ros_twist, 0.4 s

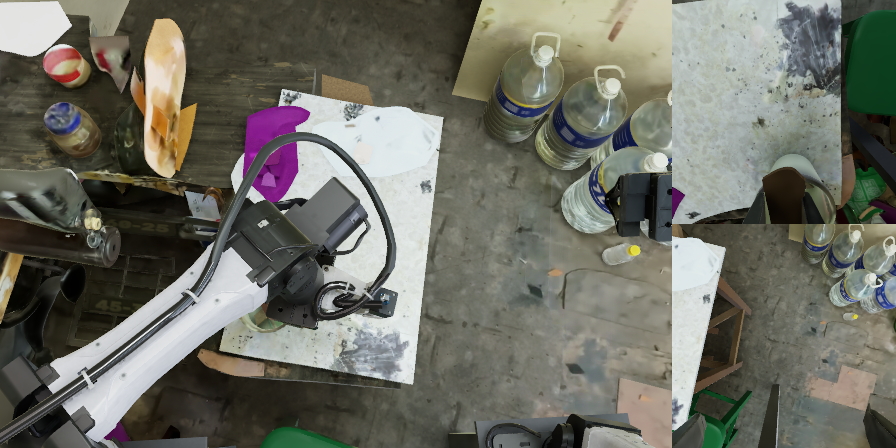R 273 -354 330, 47 -2 -88, -1 -100 1, 92. L 220 30 162, -3 -15 -99, -95 30 -2, 19. Camera 51 3 915, 34 -1 -94, -5 -100 -1

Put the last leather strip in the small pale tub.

right_twist: {linear: {x: 0.000, y: 0.000, z: 0.000}, angular: {x: 0.00, y: 0.00, z: 0.00}}
right_gripper: {position: 0.092}
left_twist: {linear: {x: 0.041, y: 0.128, z: -0.070}, angular: {x: -0.18, y: 0.12, z: 0.00}}
left_gripper: {position: 0.016}
